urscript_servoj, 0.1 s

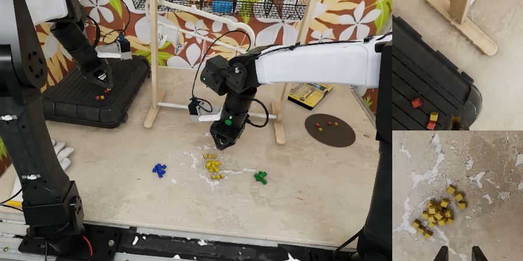R joints 48 111 87 -58 -2 -19, 260 -8 74, 4 12 -99, 92 -40 -1, 23. L joints 12 107 95 -70 19 63, 386 333 148, 19 -27 -94, -79 -62 2, 7. Camera -162 38 539, 70 4 -71, 9 -100 3
servoj([0.8356, 1.9411, 1.5142, -1.0146, -0.0379, -0.3236]) # right
rq_move(191) # right
servoj([0.2138, 1.8658, 1.6662, -1.2267, 0.3239, 1.0944]) # left
rq_move(234) # left

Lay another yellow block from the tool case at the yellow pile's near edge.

servoj([0.7771, 1.7549, 1.3437, -1.0191, -0.0349, -0.2940]) # right
rq_move(189) # right
servoj([0.1038, 1.6869, 1.5007, -1.1236, 0.2492, 0.7702]) # left
rq_move(250) # left
